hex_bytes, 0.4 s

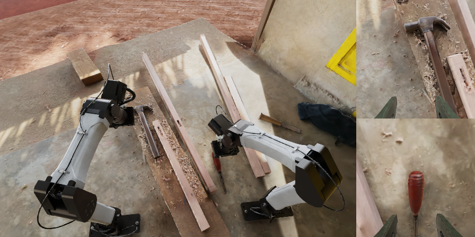R 168 797 348, -7 99 11, 98 5 18, 49. L -231 639 430, -5 89 45, 99 1 10, 49. Camera 892, -2 83 56, 100 3 0

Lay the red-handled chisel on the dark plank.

8008017F6800800800740800800800800800800755
